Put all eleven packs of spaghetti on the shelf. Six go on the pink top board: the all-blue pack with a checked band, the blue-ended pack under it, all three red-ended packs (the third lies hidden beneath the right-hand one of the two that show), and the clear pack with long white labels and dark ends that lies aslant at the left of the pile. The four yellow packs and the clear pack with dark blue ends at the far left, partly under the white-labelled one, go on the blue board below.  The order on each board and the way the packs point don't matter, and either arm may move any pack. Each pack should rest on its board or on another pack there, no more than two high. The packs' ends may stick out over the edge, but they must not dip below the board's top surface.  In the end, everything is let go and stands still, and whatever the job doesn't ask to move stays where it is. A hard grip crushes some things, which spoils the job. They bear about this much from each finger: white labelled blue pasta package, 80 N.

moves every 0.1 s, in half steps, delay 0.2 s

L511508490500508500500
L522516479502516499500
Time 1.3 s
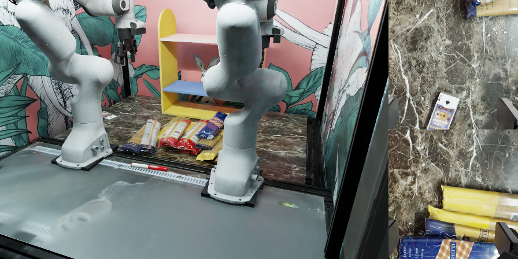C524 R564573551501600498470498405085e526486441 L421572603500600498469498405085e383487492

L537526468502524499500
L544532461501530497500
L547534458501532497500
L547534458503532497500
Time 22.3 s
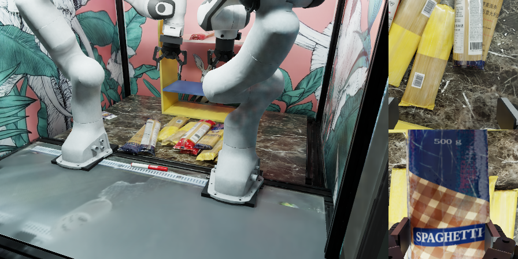C524 R529573562497598517593509463060e548489435 L470576575486599501401486499084e382481512

R513432502 L486530471500500506500
R511432502 L488528472
R510432505 L486528473499500504500
R510432503500500500490 L484530472
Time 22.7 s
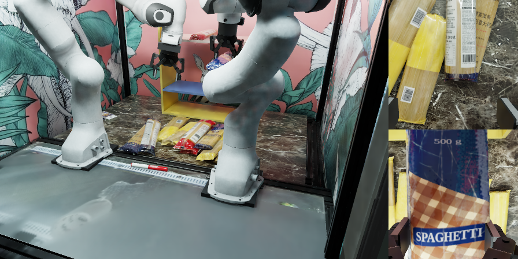C524 R530561562497598518593510464060e548491432 L467582570482598501402482499084e381481511

R512432504 L486530473499500504500
R514432510 L488530470501500504500
R516434516500500500490 L485530469500500506500
R514440521 L486528473
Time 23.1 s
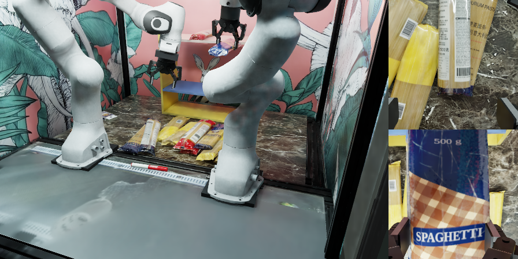C524 R532544563496598519593511464060e549491432 L464589564479598500402479499084e380482509

R518448532 L485534469499500504500
R522456545 L482542462500498506500
R528468560 L478548455499500509500
R529480564 L481548458498500507500
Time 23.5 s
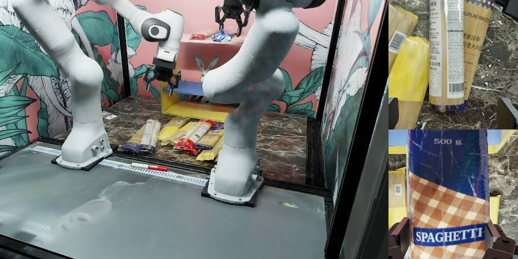C524 R536533567495598519593511465060e548488437 L460596558475597500403475499084e380482509

R527494565 L482544460500498506500
R526500567 L481546458500500506500
R526502567 L484550459500500506500
R526502567 L486554467498500507500
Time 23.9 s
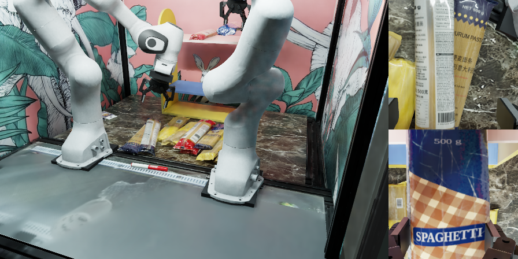C524 R541530580495598519593511464060e547483449 L455606549469595500405469498084e381481510

R523502566 L492558477
R524504568 L495562480
R524504568 L498550488
R524502568 L500538494
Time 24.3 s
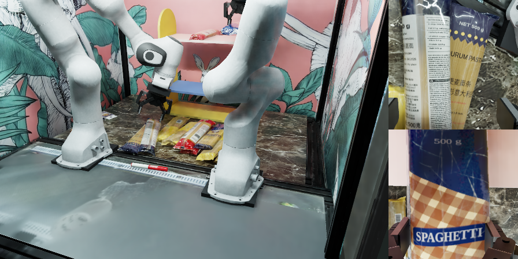C524 R546531593496598519593511464060e545480462 L452617543466594499406466498084e388480513

R526502567 L504514501
R526502567 L503504501
R526504567
R524504568
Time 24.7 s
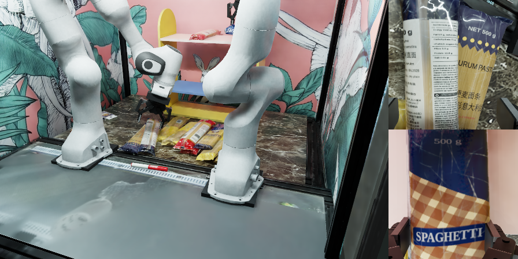C524 R551532606496598519593511464060e544478475 L451624542466594499406466498084e394479516

R523506566
R524508564
R516506539
R512510530
